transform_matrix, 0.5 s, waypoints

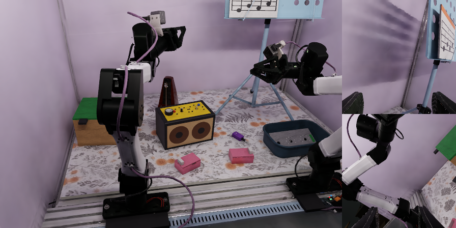R 237 -129 345, 11 99 4, 62 -3 -78, 30. L 374 122 451, 65 -70 28, -76 -61 24, 53. Camera -568 289 688, 84 -13 -52, -15 -99 1
right matrix: 0.775 0.622 0.109 0.237 -0.112 -0.034 0.993 -0.129 0.622 -0.782 0.043 0.345; gripper: 0.030
left matrix: -0.002 -0.758 0.653 0.374 0.368 -0.608 -0.704 0.122 0.930 0.238 0.280 0.451; gripper: 0.053

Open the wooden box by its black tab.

right matrix: 0.775 0.622 0.108 0.237 -0.112 -0.034 0.993 -0.129 0.622 -0.782 0.043 0.345
left matrix: 0.100 -0.545 0.832 0.371 0.200 -0.808 -0.553 0.189 0.975 0.222 0.028 0.379; gripper: 0.054
